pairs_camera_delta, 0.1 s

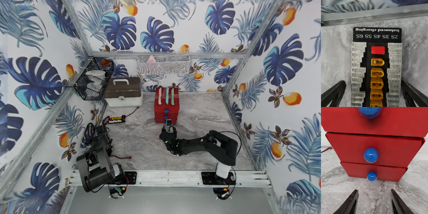R 53 143 874, -6 -54 84, 100 -6 3, 50. L -401 305 838, -41 56 72, 10 -76 65, 91. Camera 862, 0 -63 -77

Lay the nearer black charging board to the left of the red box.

R: position x=+0 y=+0 z=+0 rotation rx=-0.1 ry=+0.0 rz=+0.0 grip=+1 | L: position x=+0 y=+1 z=+8 rotation rx=+0.2 ry=+1.0 rz=+0.5 grip=-3
